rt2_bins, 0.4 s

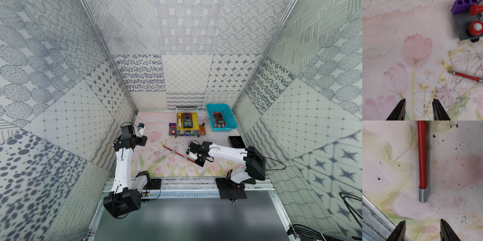R 134 -89 71, -1 -1 -100, 88 -48 0, 40. L 266 331 212, 60 -12 -79, -21 -98 -1, 34. Camera -113 57 887, 63 -1 -77, -1 -100 0

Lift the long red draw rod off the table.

0 127 128 113 129 128 128 145 128 128 128 128 128 128 161
